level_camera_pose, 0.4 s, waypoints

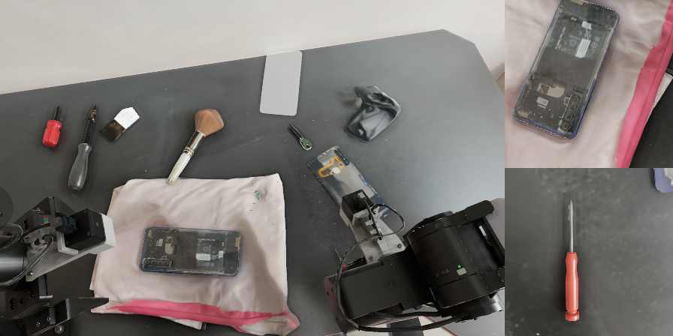R 170 591 102, -4 98 18, 92 -3 38, 31. L -200 505 102, 56 81 17, 30 -1 -95, 92. Camera 667, 0 91 42, 100 0 0
R543648276496598518592497538031 L450626276556581517530499405092

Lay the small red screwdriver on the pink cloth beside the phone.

R539659276493598518592500539030
